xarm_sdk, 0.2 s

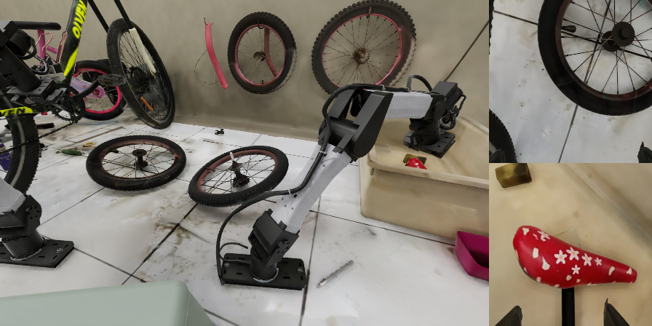R 330 -825 199, 40 -60 -69, -83 -55 -1, 56. L 274 356 327, 50 2 -87, 1 -100 -2, 92. Camera -331 -301 494, 87 9 -48, 10 -100 -1
right.set_servo_cartesian([330.3, -825.0, 198.7, -179.2, -46.1, -57.1])
right.set_gripper_position(516)
left.set_servo_cartesian([274.4, 356.4, 327.0, -178.7, -30.0, 0.2])
left.set_gripper_position(850)

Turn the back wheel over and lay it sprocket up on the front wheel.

right.set_servo_cartesian([317.5, -801.5, 230.0, -182.9, -47.6, -56.5])
right.set_gripper_position(512)
left.set_servo_cartesian([274.4, 356.3, 327.1, -178.7, -30.0, 0.2])
